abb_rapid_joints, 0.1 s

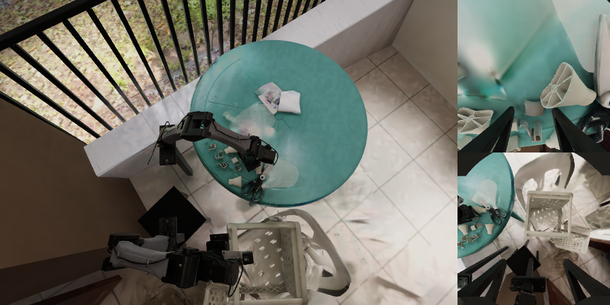R joints -13 77 99 -85 -6 -12, 274 -268 314, 44 3 -90, 3 -100 -2, 92. L joints -18 126 94 -58 0 -43, 394 110 20, -1 1 -100, 43 -90 -1, 60. Camera 279 -166 1180, 2 27 -96, 100 -7 0
T_ROB_R: MoveAbsJ [-12.6,77.2,98.6,-85.2,-6.3,-12.1], vmax, fine, tool0;
T_ROB_R: g_MoveTo 92.0;
T_ROB_L: MoveAbsJ [-17.7,126.1,94.0,-58.2,0.4,-42.9], vmax, fine, tool0;
T_ROB_L: g_MoveTo 60.4;

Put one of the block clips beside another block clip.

T_ROB_L: MoveAbsJ [-17.7,126.3,92.9,-56.4,0.5,-43.0], vmax, fine, tool0;
T_ROB_L: g_MoveTo 59.3;
